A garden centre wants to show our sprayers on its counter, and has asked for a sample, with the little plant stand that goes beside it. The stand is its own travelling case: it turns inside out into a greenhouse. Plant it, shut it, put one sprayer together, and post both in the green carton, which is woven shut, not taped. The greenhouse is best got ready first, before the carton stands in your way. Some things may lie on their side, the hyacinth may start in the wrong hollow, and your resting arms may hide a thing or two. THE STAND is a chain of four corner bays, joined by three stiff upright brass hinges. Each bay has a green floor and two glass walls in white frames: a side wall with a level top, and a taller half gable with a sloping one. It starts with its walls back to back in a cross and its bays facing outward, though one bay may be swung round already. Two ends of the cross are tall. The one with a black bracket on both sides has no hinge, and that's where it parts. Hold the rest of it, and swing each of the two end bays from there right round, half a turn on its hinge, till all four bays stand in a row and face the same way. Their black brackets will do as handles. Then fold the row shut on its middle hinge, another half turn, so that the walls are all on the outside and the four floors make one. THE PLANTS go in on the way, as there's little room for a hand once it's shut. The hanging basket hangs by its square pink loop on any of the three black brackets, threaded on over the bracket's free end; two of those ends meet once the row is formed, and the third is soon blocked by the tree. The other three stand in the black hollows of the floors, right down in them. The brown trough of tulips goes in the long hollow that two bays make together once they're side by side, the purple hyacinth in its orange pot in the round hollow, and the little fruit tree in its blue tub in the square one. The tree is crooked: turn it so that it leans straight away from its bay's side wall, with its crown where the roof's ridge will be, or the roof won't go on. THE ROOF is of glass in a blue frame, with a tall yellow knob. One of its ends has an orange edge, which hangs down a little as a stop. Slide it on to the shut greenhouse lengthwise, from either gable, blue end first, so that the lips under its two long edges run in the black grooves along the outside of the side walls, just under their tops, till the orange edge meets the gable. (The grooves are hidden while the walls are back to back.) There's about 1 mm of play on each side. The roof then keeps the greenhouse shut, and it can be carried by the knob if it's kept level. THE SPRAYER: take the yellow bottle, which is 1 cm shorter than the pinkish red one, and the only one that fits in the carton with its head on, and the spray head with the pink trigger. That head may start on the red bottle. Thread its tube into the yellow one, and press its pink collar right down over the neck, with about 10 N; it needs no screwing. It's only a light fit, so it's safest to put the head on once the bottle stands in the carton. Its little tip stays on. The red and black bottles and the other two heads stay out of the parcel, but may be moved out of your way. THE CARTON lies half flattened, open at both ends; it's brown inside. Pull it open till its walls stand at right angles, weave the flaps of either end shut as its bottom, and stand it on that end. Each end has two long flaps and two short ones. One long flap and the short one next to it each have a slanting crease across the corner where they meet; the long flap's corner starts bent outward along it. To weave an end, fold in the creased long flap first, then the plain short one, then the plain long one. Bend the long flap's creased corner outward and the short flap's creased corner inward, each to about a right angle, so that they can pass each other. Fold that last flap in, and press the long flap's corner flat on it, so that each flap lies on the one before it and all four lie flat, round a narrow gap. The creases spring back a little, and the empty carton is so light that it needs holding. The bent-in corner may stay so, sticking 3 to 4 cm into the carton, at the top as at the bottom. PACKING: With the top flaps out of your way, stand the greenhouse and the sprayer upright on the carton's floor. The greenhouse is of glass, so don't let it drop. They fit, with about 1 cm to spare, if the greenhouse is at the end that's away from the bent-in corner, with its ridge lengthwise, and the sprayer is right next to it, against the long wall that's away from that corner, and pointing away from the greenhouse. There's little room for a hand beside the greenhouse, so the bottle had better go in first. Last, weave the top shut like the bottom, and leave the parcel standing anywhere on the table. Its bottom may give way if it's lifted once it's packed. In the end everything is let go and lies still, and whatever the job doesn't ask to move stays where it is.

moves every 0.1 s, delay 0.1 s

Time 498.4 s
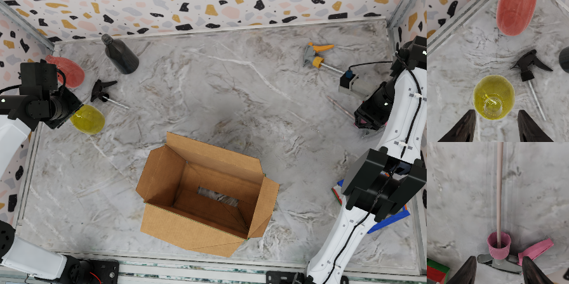C571 R568701319483598495567516573053 L365678332466585540574498567046

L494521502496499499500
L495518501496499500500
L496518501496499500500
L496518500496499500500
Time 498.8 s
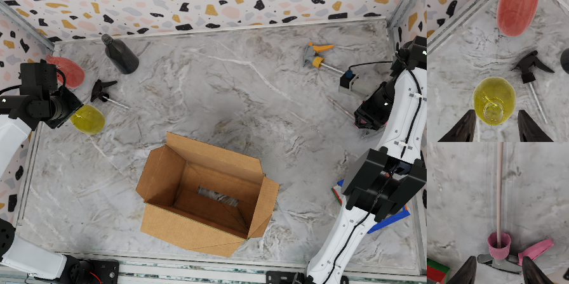C571 R568701319483598495567516573053 L364679332466585540574498567046

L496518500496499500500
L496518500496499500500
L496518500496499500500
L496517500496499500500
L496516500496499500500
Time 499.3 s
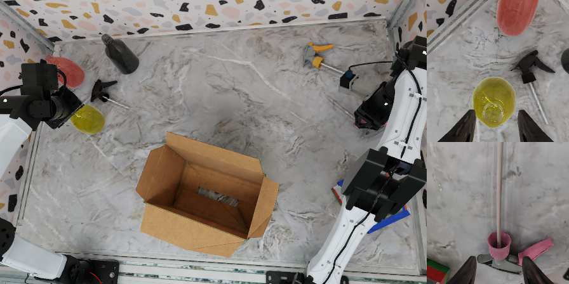C571 R568701319483598495567516573053 L364680333466585540574499567046

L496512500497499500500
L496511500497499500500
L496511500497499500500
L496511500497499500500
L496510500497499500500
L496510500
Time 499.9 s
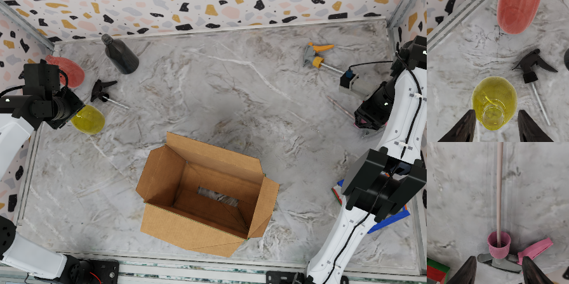C571 R568701319483598495567515573053 L364681332466586539574499567046

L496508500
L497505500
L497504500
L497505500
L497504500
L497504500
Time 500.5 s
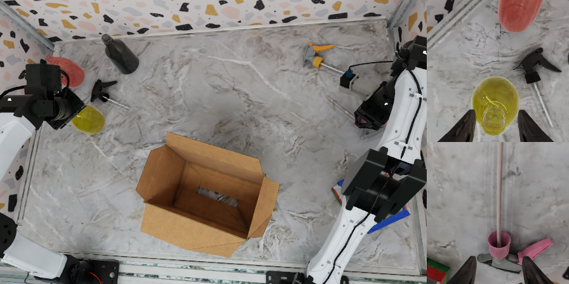C571 R568701319483598495567515573053 L364682332466586537574500567046

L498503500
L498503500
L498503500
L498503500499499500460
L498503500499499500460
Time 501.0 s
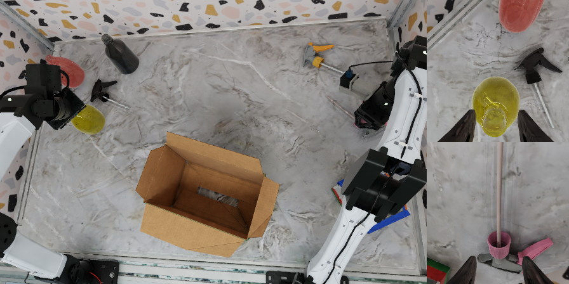C571 R568701319483598495567515573053 L363682332466586537574500567026

L498503500499500500475
L498503500499500500476
L498503500499499500476
L498503500499499499476
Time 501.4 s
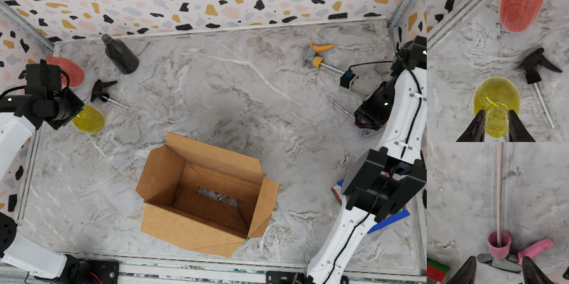C571 R568701319483598495567515573053 L363683332466586537574500567025

L498503500
L498503500
L498503500
L498503500
L499502500
L499502500
L500502500
L500502499
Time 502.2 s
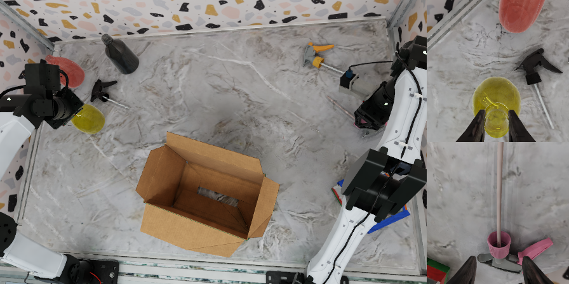C571 R568701319483598495567515573053 L363683333466586537574500568025

L500502499
L500502499
L500502499
L500502499
L500502499
L500502499
L500502499
L500502499
L500502499
L500502499
L500502499
L500502499
L500502499
L500502499
L500502499
L500502499
L500502499
L500490499
L500478499
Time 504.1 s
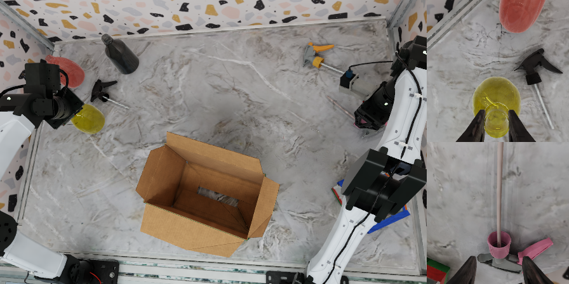C571 R568701319483598495567515573053 L363683333466587537573500568025

L500465500501501501490
L500452502505501501490
L501436508511501502490
L502425513516502503490
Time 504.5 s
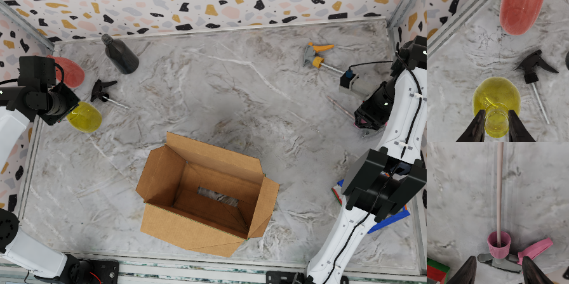C571 R568701319483598495567515573053 L363675334466587536573501568025

L504415514520503503490
L505410512522503504490
L504428506517503504490
L509423501518504504490
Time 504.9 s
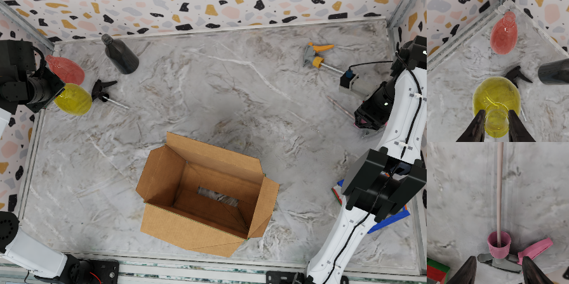C571 R568701319483598495567515573053 L363660339466582547573492567025

L513416498519506505490
L512425497517506504490
L519418495519509504490
L525417490519511504490
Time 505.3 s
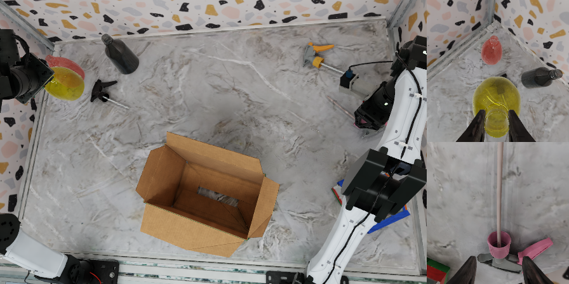C571 R568701319483598495567515573053 L366644341467575557576485563025

L522429491517510504490
L532427487517514504490
L539427484517518504490
L533437486515516503490
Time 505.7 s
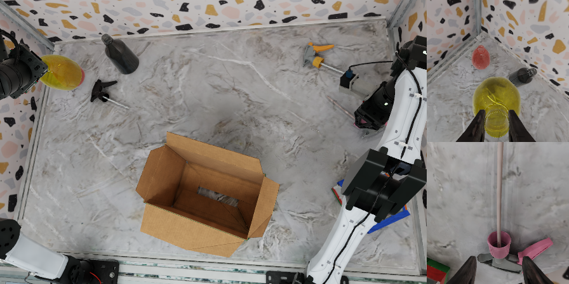C571 R568701319483598495567515573053 L373633341472570566582482554025

L536441484514517503490
L536445482513518502490
L538447483513518502490
L544448480513521502490
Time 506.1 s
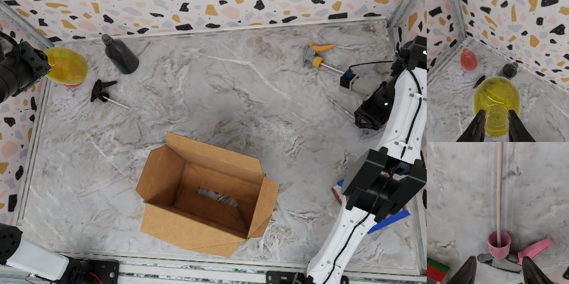C571 R568701319483598495567515573053 L385625338482566573590482539025

L545448478513522502490
L540449478513521502490
L541451477513521502490
L542453476512522502490
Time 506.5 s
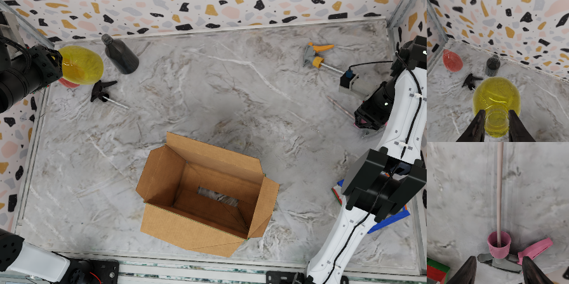C571 R568701319483598495567515573053 L398621335494564576596484521025

L539455476512520501490
L540455474512521501490
L540456472512522501490
L536456473512521500490
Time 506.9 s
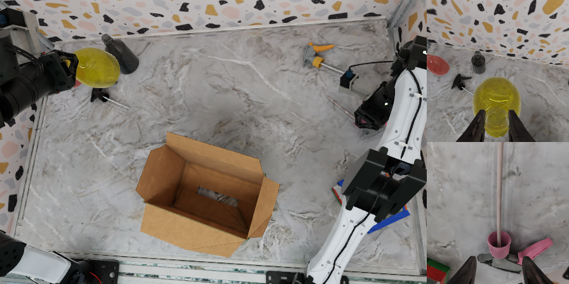C571 R568701319483598495567515573053 L408619331505564576599486505025

L537456471513522500490
L538456468513522500490
L534458470513520499490
L537460468512522499490
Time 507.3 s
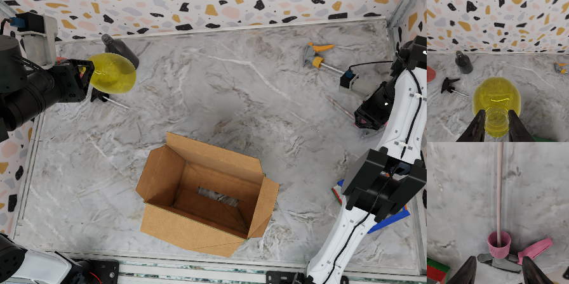C571 R568701319483598495567515573053 L420617325518563575598489486025

L537464467512522500490
L532466469511520499490
L534466466511522499490
L534465464512523499490
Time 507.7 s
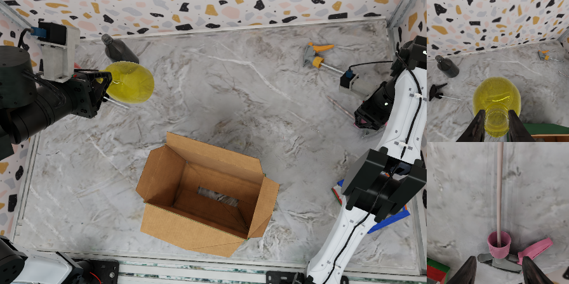C571 R568701319483598495567515573053 L430615318530563572594491468025

L529466467511520499490
L531468463511522499490
L531468461511523498490
L527467463512520497490
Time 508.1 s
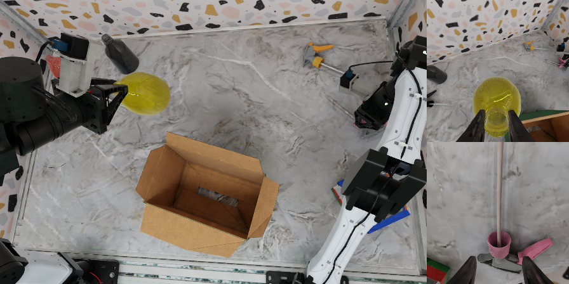C571 R568701319483598495567515573053 L440615311541563566587495451025

L528468460512522497490
L529468459512523497490
L526467464512521496490
L527468461512522496490
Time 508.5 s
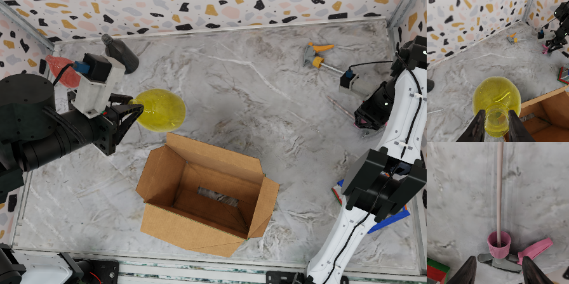C571 R568701319483598495567515573053 L449615301550564558577498436025

L527469458512523496490
L523469461511521496490
L523470458511522495490
L522472456511523496490
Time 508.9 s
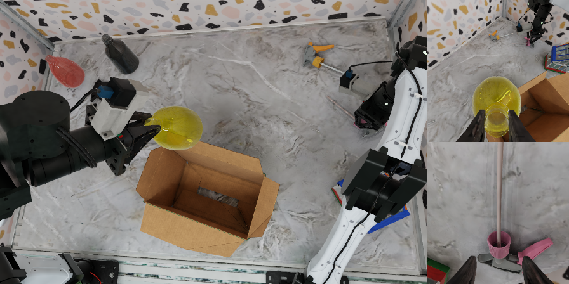C571 R568701319483598495567515573053 L457616292559564549563501423025

L518473459510520495490
L519476455509522495490
L518479454509523496490
L515478458508521496490
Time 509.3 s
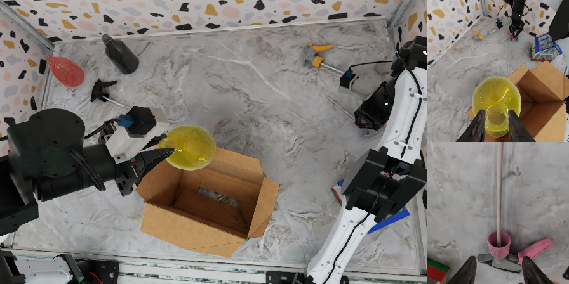C571 R568701319483598495567515573053 L463617283565566539549504413025

L513485461507519497490
L508491466505516498490
L506495469504514499490
L505492472504513498490
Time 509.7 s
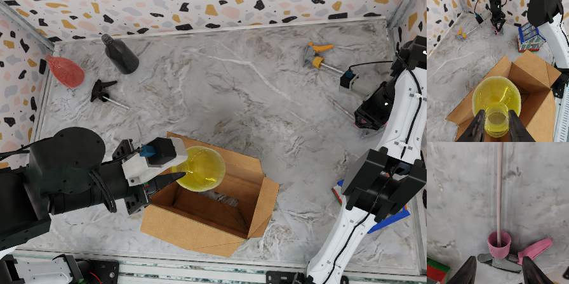C571 R568701319483598495567515573053 L468623273565571527533505406025

L503484477505511496490
L501485482504509495490
L500485484504507495490
L500487486503506496490
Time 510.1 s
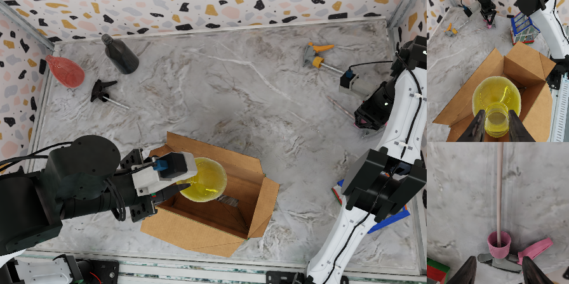C571 R568701319483598495567515573053 L468627270564574523529505404025

L500485486504506495490
L500484487504506495490
L500486487503506495490
L500485487503505495490
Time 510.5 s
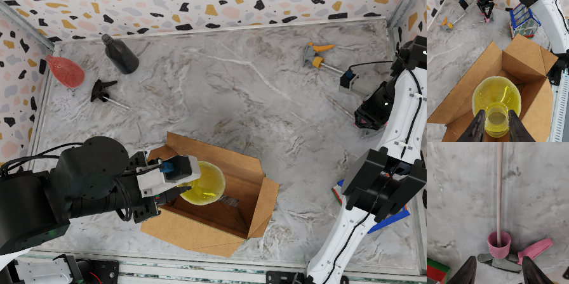C571 R568701319483598495567515573053 L468629270562576521528505404025

L501484487503505495490
L501482488504505494490
L502480489504505494490
L502480490504505493490
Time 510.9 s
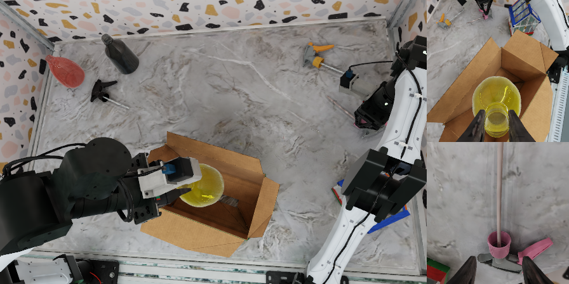C571 R568701319483598495567515573053 L468630269561577520527504404025

L502479490505505493490
L503479490505505493490
L503479490505505493490
L503479490505505493490
L503479490505505493490
L502479490505505493490
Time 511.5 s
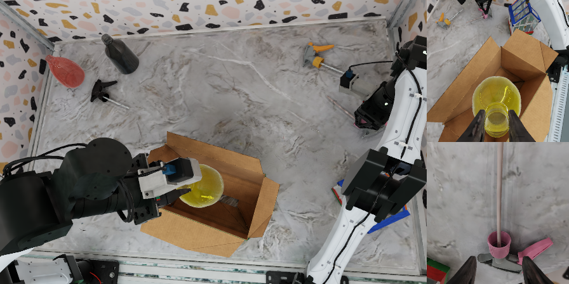C571 R568701319483598495567515573053 L468630269561577520526504404025

L502479492504504493490
L501481495504503493490
L501484497503502494490
L501484497503501494490
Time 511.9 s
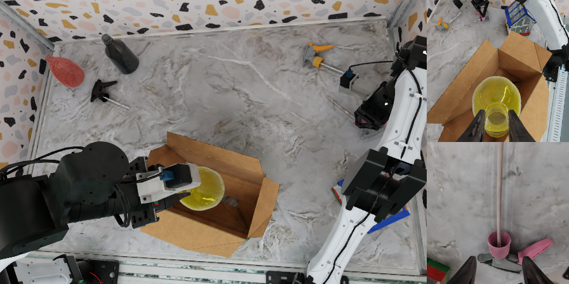C571 R568701319483598495567515573053 L468629267562576519524505403025

L501485497503501494490
L501485497503501494490
L501485497503501494490
L501484498503501494490
L501485498503501495490
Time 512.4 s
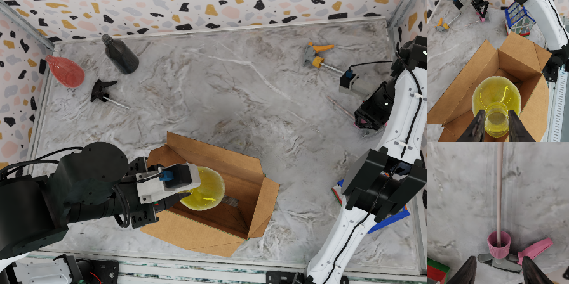C571 R568701319483598495567515573053 L468629267563575519524505403025

L501485497503501495490
L501485497503501495490
L501485497503501495490
L501485498503501495490
L500485498503501495490
L500485498503501495490
L501486498503501495490
L501486498503501495490
L501487498502501495490
L501488498502501496490
L501488498502501496490
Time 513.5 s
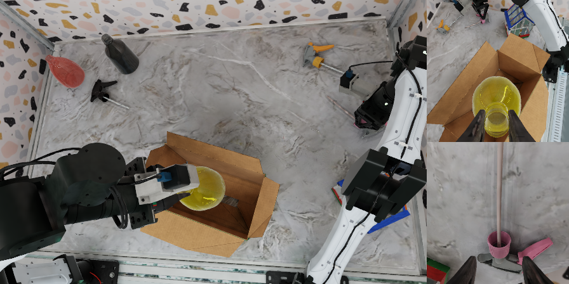C571 R568701319483598495567515573053 L468628267563575520524505403025

L501488499502501496490
L501488499502501496490
L501488498502501496490
L501488498502501496490
L501488499502501496490
L501488499502501496490
L501488498502501496490
L505497500501502497490
L508506501500503499490
L511520503499506502490
L512532506499508504490
L514540508499512506490
L515543509499514507490
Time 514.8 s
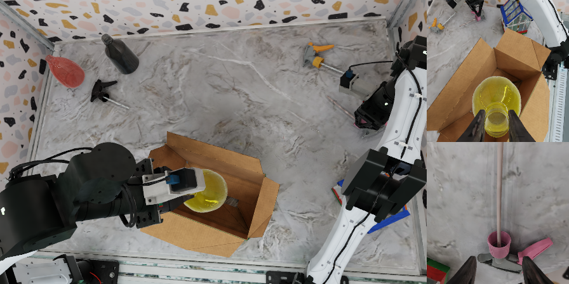C571 R568701319483598495567515573053 L469634266562577516519505402025

L516541509501519507490
L514540509502522507490
L513539507502525507490
L512539506502526507490
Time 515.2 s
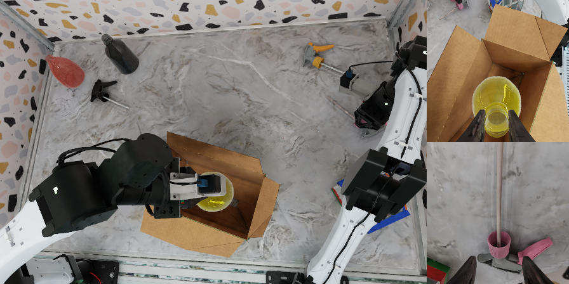C571 R568701319483598495567515573053 L473647268556583505501506400025

L509535504502523505490
L506529501503520503490
L503527499504515501490
L503532498505513499490
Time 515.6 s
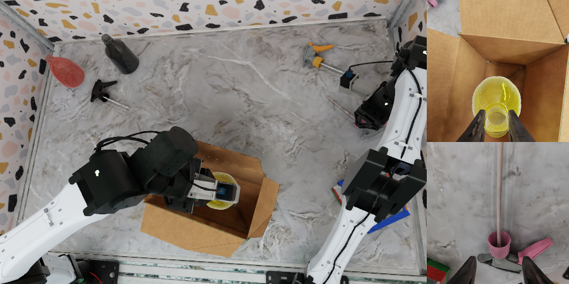C571 R568701319483598495567515573053 L476659268550586496477509403025

L503532499504510499490
L505522500505508496490
L508510502506505493490
L508508503505503493490
